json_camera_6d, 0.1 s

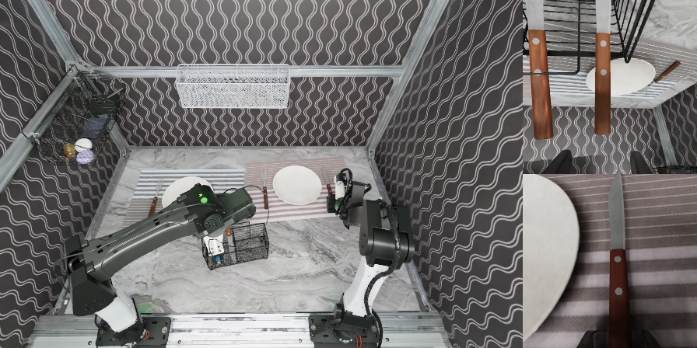R 285 99 1036, -10 -14 98, 99 -1 10, 33. L -155 125 742, -28 8 96, -93 20 -29, 43. Camera 888, 0 -62 -78
{"right": {"position": [0.285, 0.099, 1.036], "rotation": [0.009, -0.989, -0.144, 0.995, -0.005, 0.102], "gripper": 0.033}, "left": {"position": [-0.155, 0.125, 0.742], "rotation": [0.216, 0.976, -0.021, -0.935, 0.201, -0.293], "gripper": 0.043}}

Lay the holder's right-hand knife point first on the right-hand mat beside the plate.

{"right": {"position": [0.287, 0.080, 1.013], "rotation": [-0.003, -0.980, -0.199, 0.997, -0.018, 0.076], "gripper": 0.042}, "left": {"position": [-0.158, 0.129, 0.756], "rotation": [0.218, 0.976, -0.020, -0.935, 0.203, -0.291], "gripper": 0.042}}
